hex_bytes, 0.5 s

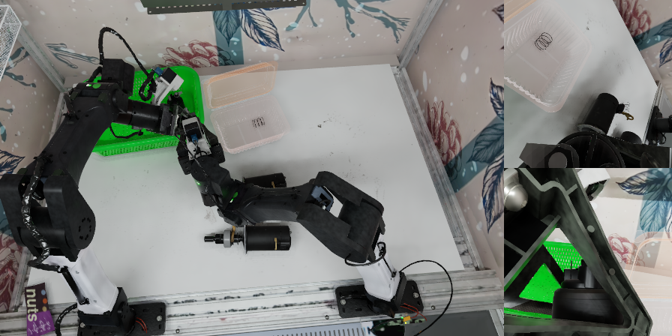R -152 662 431, -35 6 94, 94 -2 35, 50. L -159 647 444, 80 58 15, 56 -66 -49, 76. Camera 847, -1 89 45, 100 1 0

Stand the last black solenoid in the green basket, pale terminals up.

80380080080D7F47F5EC37FE7FA7FB7FF813810A30
